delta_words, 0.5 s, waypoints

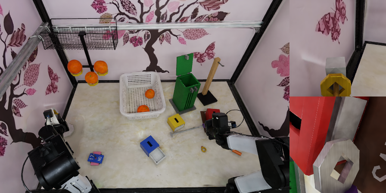R 353 821 494, 5 68 73, 23 70 -68, 24. L -455 708 474, -39 12 91, 92 6 39, 31. Camera 873, 0 76 65, 100 1 0

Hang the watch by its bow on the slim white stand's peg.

R right 0 tipaway 0 close 24 L right 2 down 6 near 4 tipright 2 close 4
